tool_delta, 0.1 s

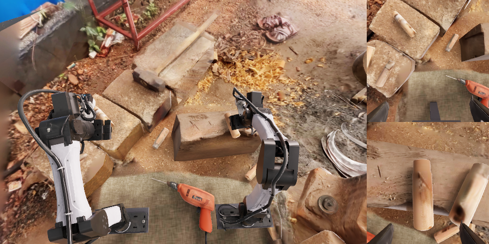R 249 925 503, -9 91 40, 98 0 22, 75. L -312 691 347, -1 89 45, 100 -1 4, 92. Camera 1310, -1 88 48, 100 1 0

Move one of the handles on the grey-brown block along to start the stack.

R507493513503501496499
